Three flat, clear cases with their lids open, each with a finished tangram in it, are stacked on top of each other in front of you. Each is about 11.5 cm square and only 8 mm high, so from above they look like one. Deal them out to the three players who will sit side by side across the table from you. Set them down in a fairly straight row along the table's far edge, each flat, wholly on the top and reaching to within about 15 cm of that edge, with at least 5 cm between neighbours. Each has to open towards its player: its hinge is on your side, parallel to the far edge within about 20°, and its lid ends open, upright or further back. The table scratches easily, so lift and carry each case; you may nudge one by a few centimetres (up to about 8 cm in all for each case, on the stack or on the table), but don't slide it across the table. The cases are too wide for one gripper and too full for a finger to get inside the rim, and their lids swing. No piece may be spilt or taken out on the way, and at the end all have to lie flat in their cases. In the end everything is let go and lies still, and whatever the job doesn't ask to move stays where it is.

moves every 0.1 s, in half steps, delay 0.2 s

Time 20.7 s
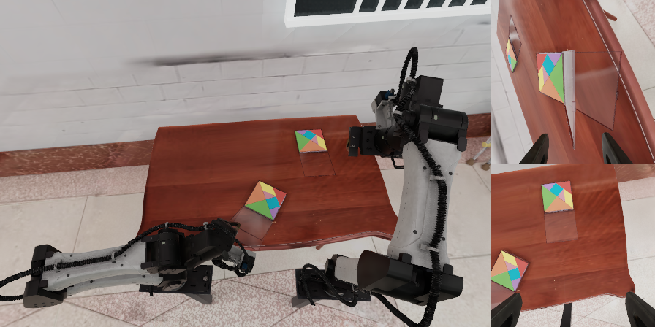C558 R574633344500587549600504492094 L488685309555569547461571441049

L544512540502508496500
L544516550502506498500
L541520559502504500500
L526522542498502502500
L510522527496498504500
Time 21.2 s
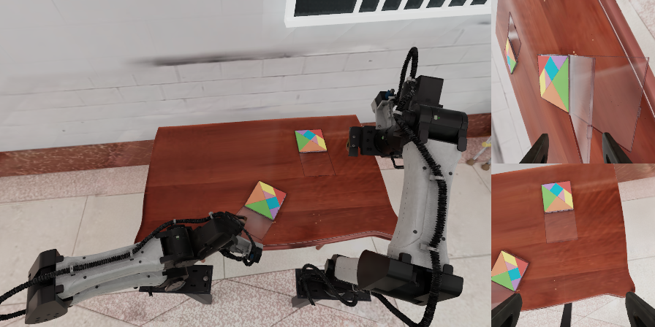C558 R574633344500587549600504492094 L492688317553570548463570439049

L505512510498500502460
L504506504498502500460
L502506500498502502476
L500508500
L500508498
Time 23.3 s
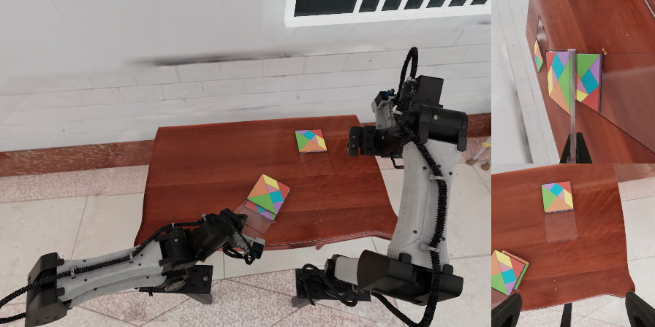C558 R574633344500587549600504492094 L494682321559556559468583454002

L501460510509494491500
L503462510509496491500
L503470508507496493500
L503484506504498496500
L502494502
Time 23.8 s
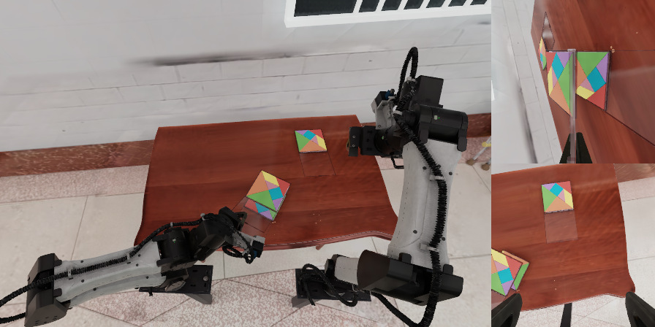C558 R574633344500587549600504492094 L494679321559553561470585456002

L502496502
L502496500
L502496500
L502496500
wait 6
L490492519502496498500
L475486538504492498500
L444482577509478493500
L426482601515470489500
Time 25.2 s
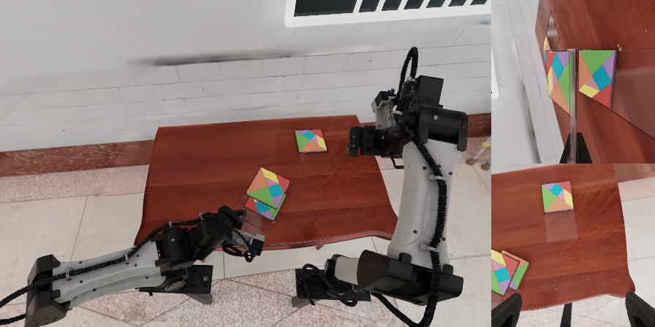C558 R574633344500587549600504492094 L493677323558551564472586457002

L413482612519468488500
L409492612519470492500
L407502610518476496500
L407506612518480498500
L405518612516486501500
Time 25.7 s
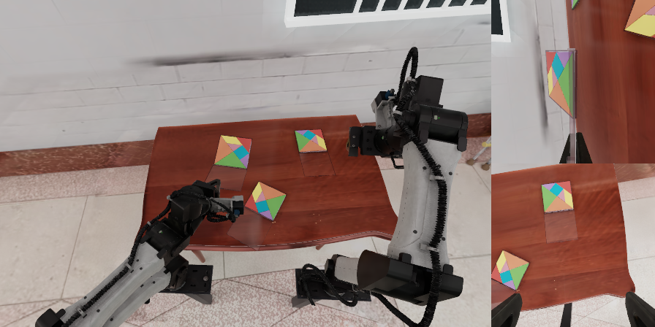C558 R574633344500587549600504492094 L470670347536538585493592462002

L405518614518490502500
L420550593510494501500
L434574578502496500500
L469570537490502497500
L490564505480504496500
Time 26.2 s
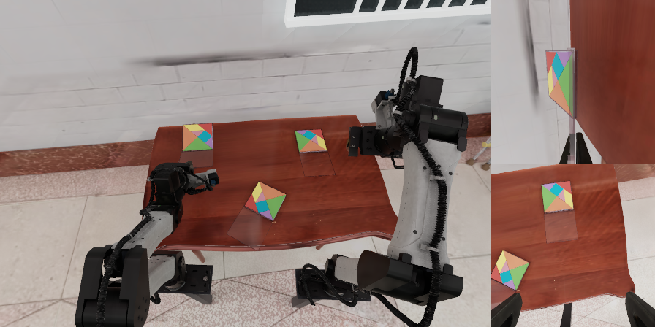C558 R574633344500587549600504492094 L445682369514542589499590457002

L507536491478506496500
L509536487471506494500
L508542481465506495500
L508546477465506493500
L508544477465506493500
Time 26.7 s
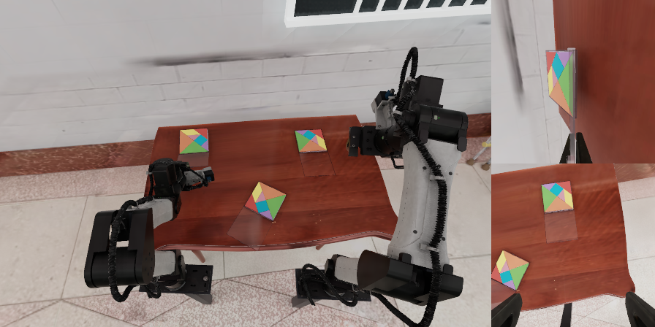C558 R574633344500587549600504492094 L441689373513550586500586450002

L508542479465504493500
L508540481467504493500
L508544481465504493500
L509544485469504495500
L507542491471504494500
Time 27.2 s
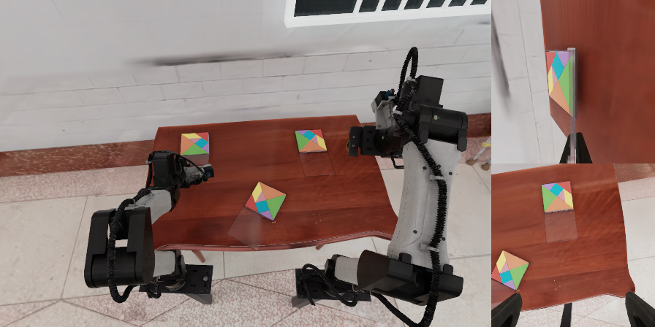C558 R574633344500587549600504492094 L441689374514559579500580440002

L507538487477504494537
L509538483479504494537
L508542475479504494520
L508548471479504494500
L508550471479504494500
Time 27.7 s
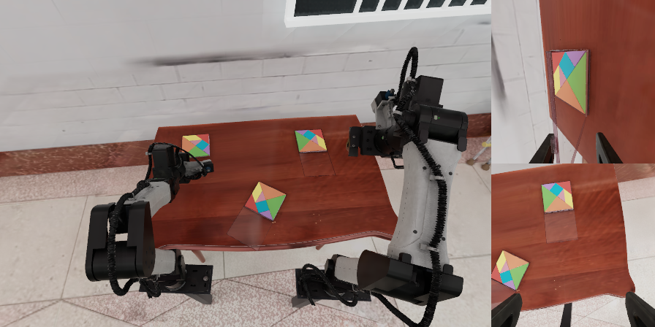C558 R574633344500587549600504492094 L441688377514562577501578437038

L508548471479504494500
L508544473482504496500
L506534477486502497500
L505524484490502497500
L501518488494500499500
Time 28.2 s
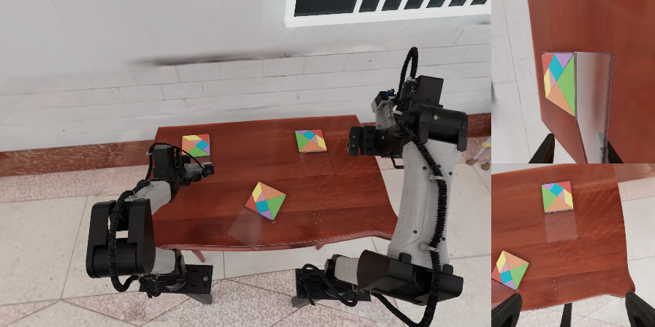C558 R574633344500587549600504492094 L442692375516566573501574433038

L501512490
L499508494
L500506496
hold
hold
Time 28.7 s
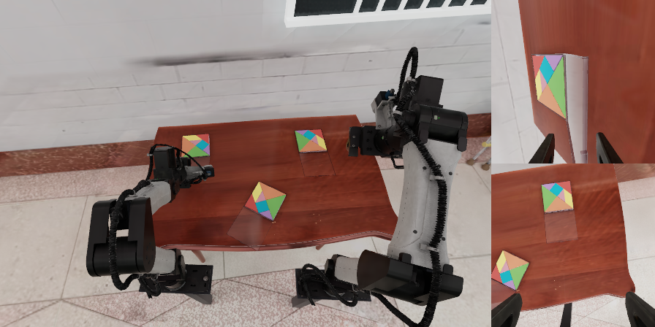C558 R574633344500587549600504492094 L442694373517568571501572430038

hold
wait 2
L495484470496500500500
L493470440492500499500
L503444421488498499513
L519426420488498497513
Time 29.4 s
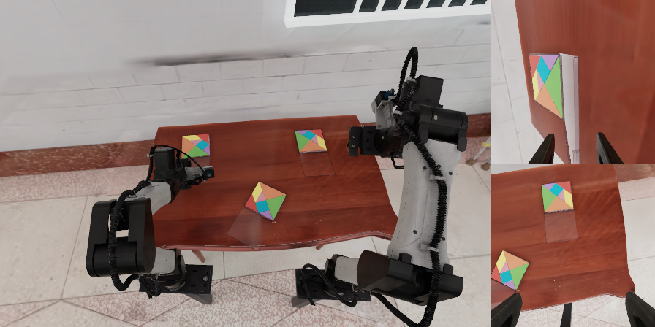C558 R574633344500587549600504492094 L442695371517570570502570429038

L561454417476498496516
L591478416466496497510
L602494407466494501506
L588498398468486507500
L567492390479486514500
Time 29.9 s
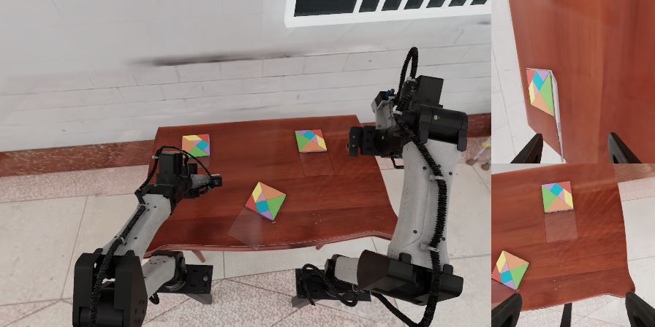C558 R574633344500587549600504492094 L454687356521576561499562422060

L555486391489486517500
L537480390502490518500
L525478393509492517500
L508478401519496514500
L496480410527498512500
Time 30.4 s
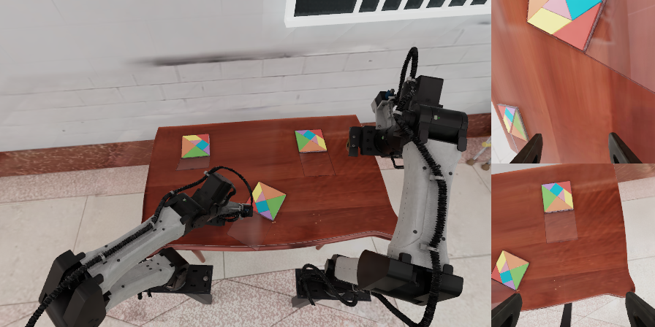C558 R574633344500587549600504492094 L475690331521586547485551415060

L489482423534502503500
L488486433538506495500
L495506440537518487500
L507520445535530481500
L517524485525526484500
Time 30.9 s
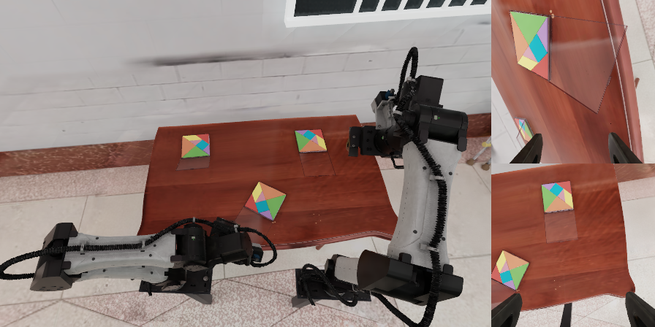C558 R574633344500587549600504492094 L482689309528580553467560427060

L536514519517518485500
L526504548511498487500
L512508549510492495500
L509504531508496497500
L509496515506500497500
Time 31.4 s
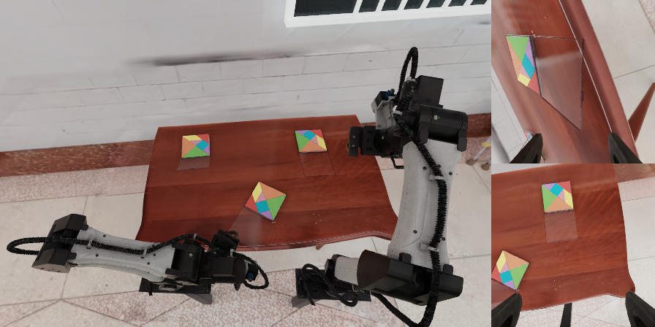C558 R574633344500587549600504492094 L483697307537574556461567437060

L512490505506504496500
L508490503504502496500
L506492503
L506492503
L504492504
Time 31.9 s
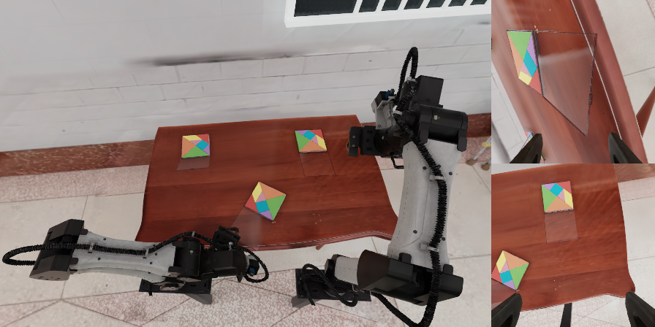C558 R574633344500587549600504492094 L484698309537573557462568437060

L502494504
L500494504
L500496504
L498496504
L500498504
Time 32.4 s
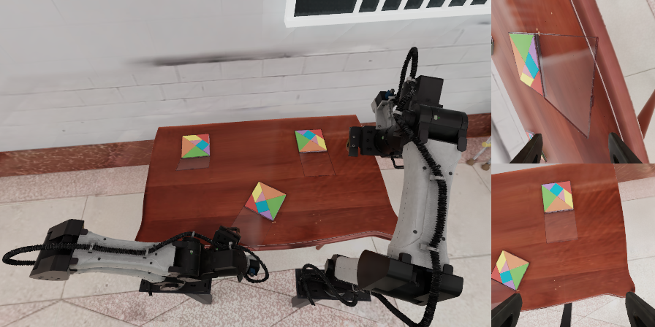C558 R574633344500587549600504492094 L484697309537573557462569438060

L500498504
hold
hold
hold
hold
L516502495502504496500
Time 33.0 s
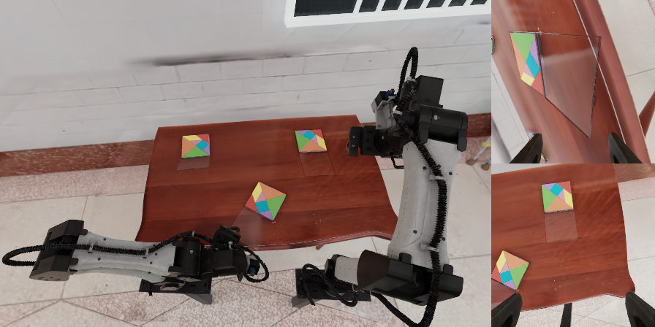C558 R574633344500587549600504492094 L484697310537572558462569438060

L531506489499506492500
L540512499499512492500
L539520507500514498500
L536518523498512500500
L539512533496510500500
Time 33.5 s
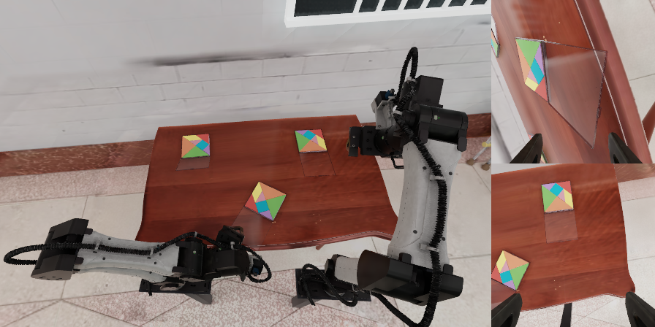C558 R574633344500587549600504492094 L487698310540571559463571440060

L531510530492508501500
L526510522490510503500
L523496512490510501500
L525484510490508501500
L533468507492508497500
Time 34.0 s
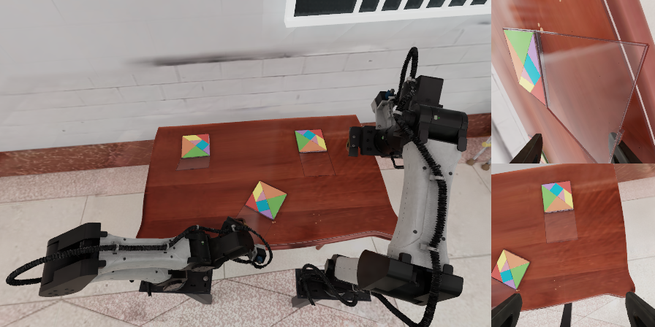C558 R574633344500587549600504492094 L488702319534573559460568439060

L537460509494508495500
L531464509494506495500
L527468512494504497500
L520478504494504499460
L518488498494506499460
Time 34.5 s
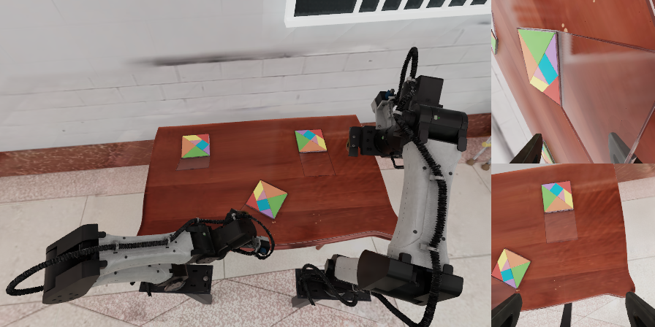C558 R574633344500587549600504492094 L491696323535573559461569438060

L515494491492508499464
L513496491492506499484
L513496491492506499494
L511500489492506499500
L509502489492506501500
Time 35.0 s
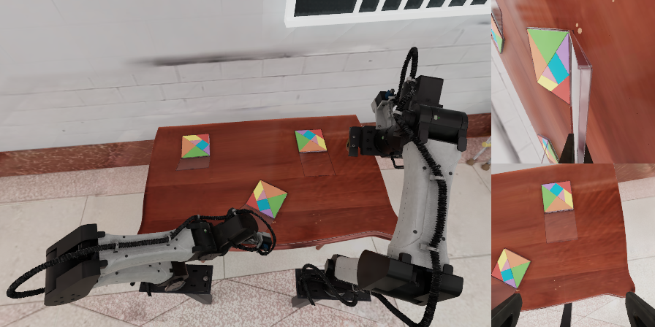C558 R574633344500587549600504492094 L492694325535572560462570439003

L507502489492504501500
L504488496506502496500
L498476502517496491500
L499460506531496483500
L499450508540494477500
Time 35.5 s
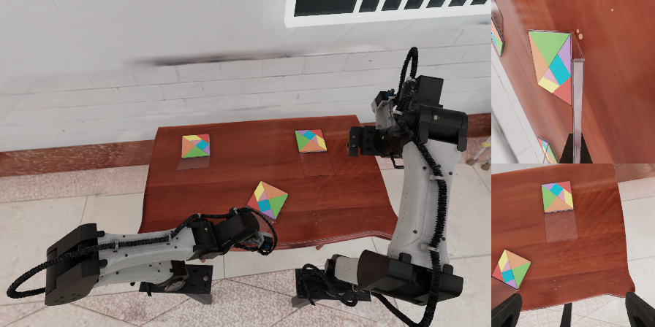C558 R574633344500587549600504492094 L494693324536573558461569439002

L491456513542494478500
L489462515541494482500
L495444516531494483500
L501426514523494484500
L501432514517492485500
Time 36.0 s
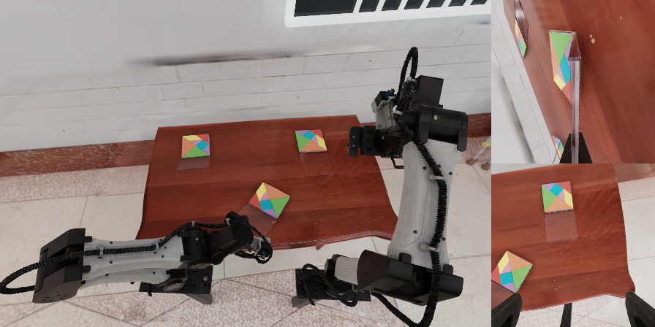C558 R574633344500587549600504492094 L494689322544561566464579450002

L501446512515492489500
L499464512513492493500
L497472510511492493500
L497472512511492493500
L497470512511492491500
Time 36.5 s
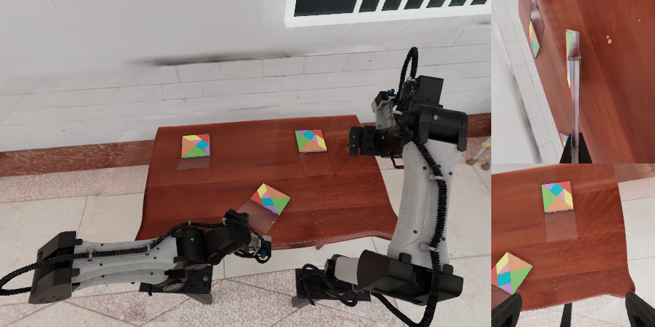C558 R574633344500587549600504492094 L494683322546557568467582453002

L499472512511492491500
L499476510509494493500
L503482508506496496500
L504486506503498494500
L506490503
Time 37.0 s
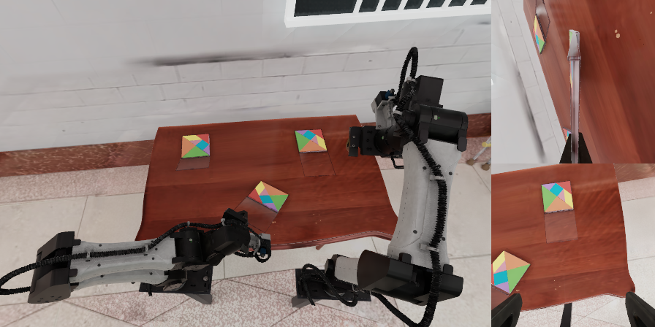C558 R574633344500587549600504492094 L493681323544554571469584456002

L504494502
L504498500
hold
hold
hold
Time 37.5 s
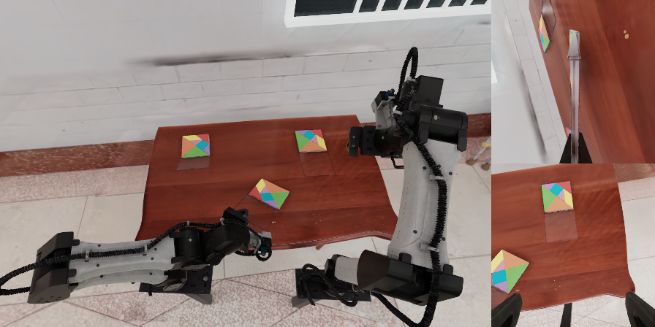C558 R574633344500587549600504492094 L494679324545552572471585457002

L500504500
L498504500
L498506498
L500506498
L498506498
L498506500
L498506498
L500506498
L500506498
L510488527503494494500
L523470556507488487500
L525468604511470485500
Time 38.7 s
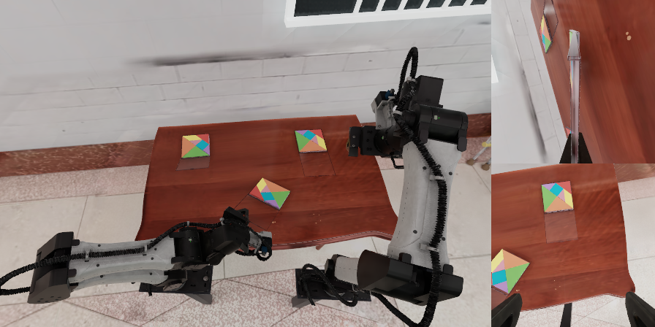C558 R574633344500587549600504492094 L494679324546551573472586457002

L528468636511460487500
L529470654513454487500
L528470660515452485500
L528476660517450483500
L524488661517448487500
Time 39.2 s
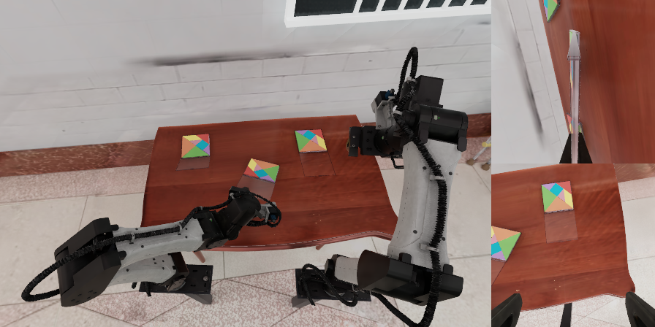C558 R574633344500587549600504492094 L494680346525550583483587453002

L518524639513454491500
L510556620507458493500
L500564566494474499500
L494556527482486502500
L492530505478492498500
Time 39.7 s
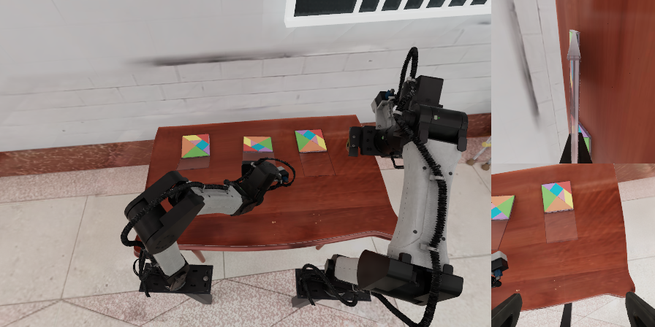C558 R574633344500587549600504492094 L498687372503546588495588454002

L494530499472494500500
L494532497470496501500
L494534495468498501500
L492536495468498501500
L494534497468498501500
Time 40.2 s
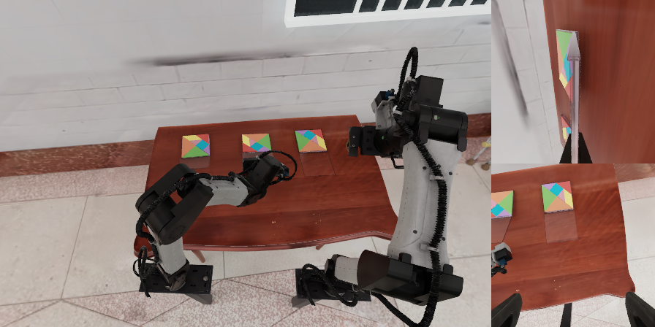C558 R574633344500587549600504492094 L498690375500554584498584446002

L494534497468498501500
L496534496468498501500
L496532502472496500500
L497530506476496500500
L496532502480496502537
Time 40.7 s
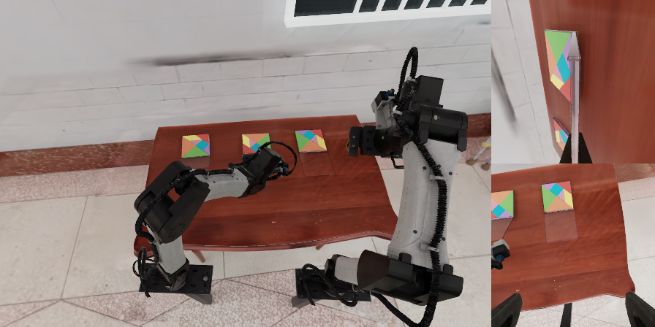C558 R574633344500587549600504492094 L498691376501563578499578437002

L494534497484496501537
L493534493484498503520
L493536493486498503500
L491536493486498505500
L491534493486498505500
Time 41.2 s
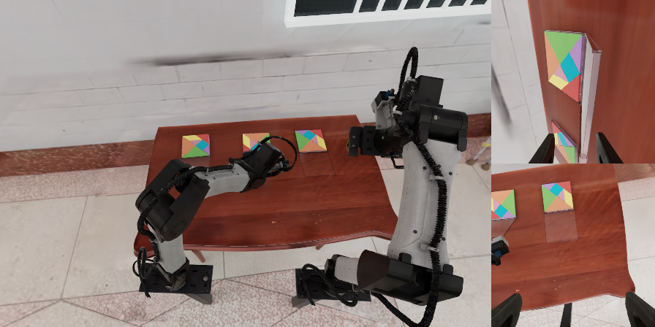C558 R574633344500587549600504492094 L498691377501566576501576434038

L491530493488498505500
L496516496492498503500
L498506498
hold
hold
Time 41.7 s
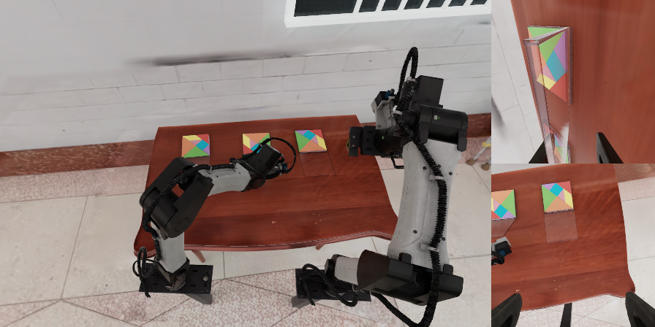C558 R574633344500587549600504492094 L497695376499570572500572430038

hold
L496480472498498502500
L493460444496498504500
L494428426496498504500
L495394420502498504500
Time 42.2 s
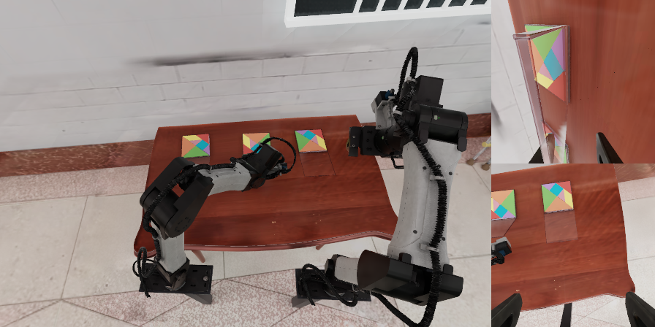C558 R574633344500587549600504492094 L497696375498571570500570429038

L499364440508498499500
L501354462512498497500
L494394478510496499500
L487438483506496501500
L483476483504498506500
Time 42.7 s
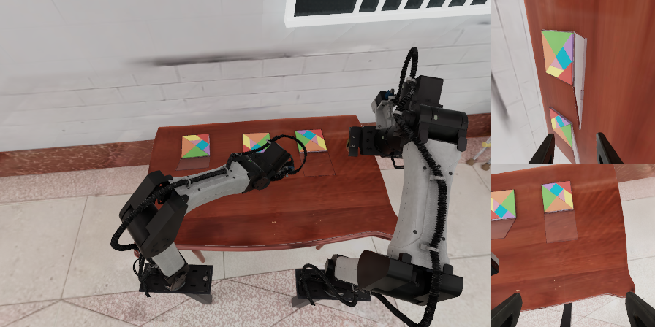C558 R574633344500587549600504492094 L500678365501572570501570428038

L485484487504498506500
L489480491506500503500
L491478493506500503500
L493480493506500501500
L494484497
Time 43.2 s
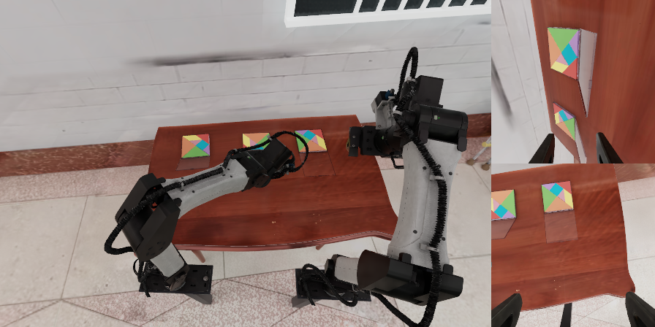C558 R574633344500587549600504492094 L499675364499572569501569428038

L496492498
L496502498
L498506498
L498508498
L498508498
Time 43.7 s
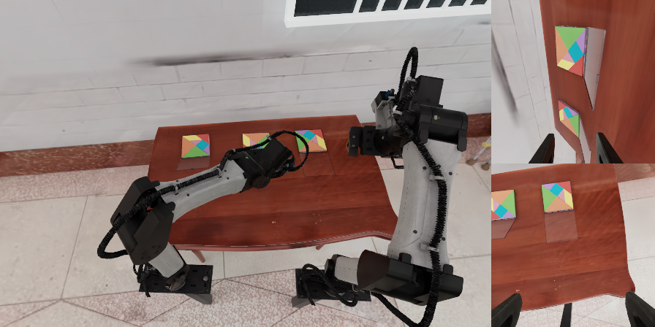C558 R574633344500587549600504492094 L498671363499570572501572430038

L500506498
hold
hold
hold
hold
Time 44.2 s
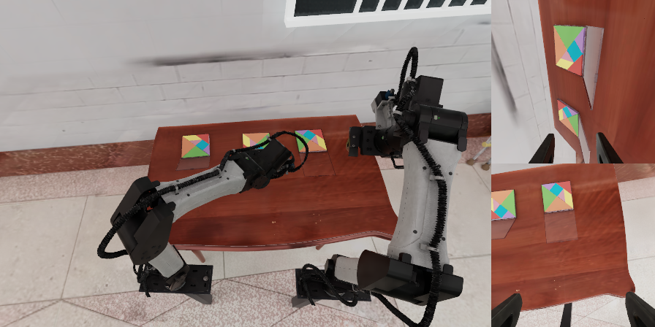C558 R574633344500587549600504492094 L498672363499570571501571430038

hold
hold
hold
hold
hold
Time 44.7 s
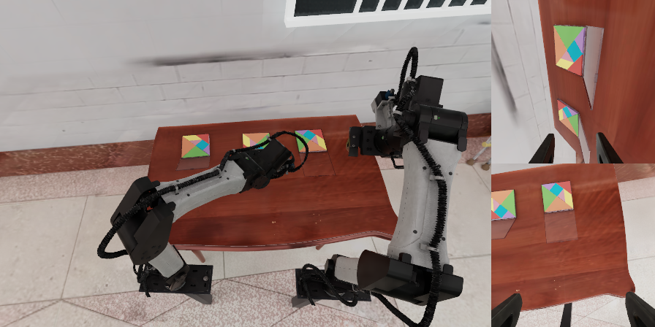C558 R574633344500587549600504492094 L498672363499570571501571430038

hold
hold
hold
hold
hold
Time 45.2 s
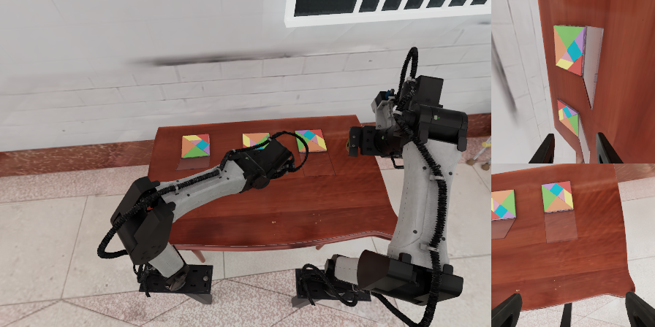C558 R574633344500587549600504492094 L498672363499570571501571430038

done
